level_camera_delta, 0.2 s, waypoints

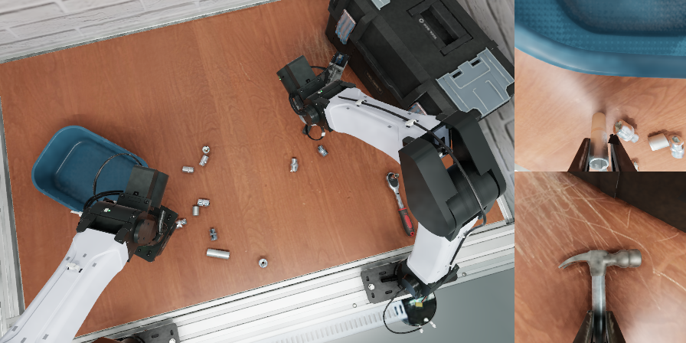R 158 749 338, 26 83 49, 89 -1 -46, 13. L -201 724 18, 0 100 -1, 47 1 88, 14. Camera 768, 0 98 21, 100 0 0

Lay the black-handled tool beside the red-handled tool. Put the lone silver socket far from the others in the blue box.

R501482491496498497487 L488461494494512501486
